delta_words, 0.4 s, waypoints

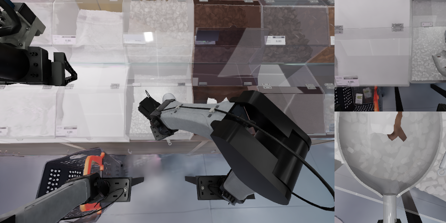R -3 583 171, 1 100 8, 91 -4 41, 12. L -278 256 221, -1 88 48, 100 2 0, 92. Camera 671, 2 90 43, 100 -2 0

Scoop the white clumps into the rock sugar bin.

R left 23 up 32 away 33 tipnear 15 cw 1 tipright 3 close 12 L right 0 tipaway 0
